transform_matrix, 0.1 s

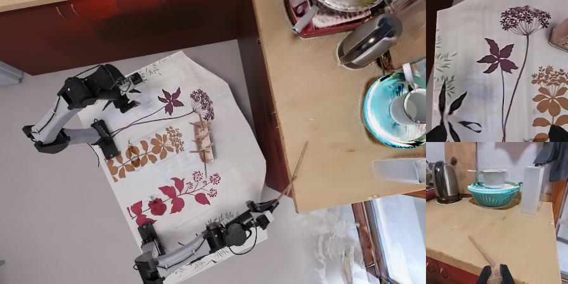R 572 -280 369, 100 10 -1, 10 -100 0, 9. L 273 324 307, 45 -1 -89, 0 -100 1, 92. Camera 439 -45 1285, 3 6 -100, 90 -44 0
right matrix: 0.008 0.099 0.995 0.572 0.006 -0.995 0.099 -0.280 1.000 0.005 -0.008 0.369; gripper: 0.009
left matrix: 0.891 0.005 0.454 0.273 0.008 -1.000 -0.005 0.324 0.454 0.008 -0.891 0.307; gripper: 0.092

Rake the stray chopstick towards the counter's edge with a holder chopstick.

right matrix: 0.001 0.106 0.994 0.569 -0.007 -0.994 0.106 -0.279 1.000 -0.007 0.000 0.374; gripper: 0.000
left matrix: 0.891 0.005 0.454 0.273 0.008 -1.000 -0.006 0.324 0.454 0.009 -0.891 0.307
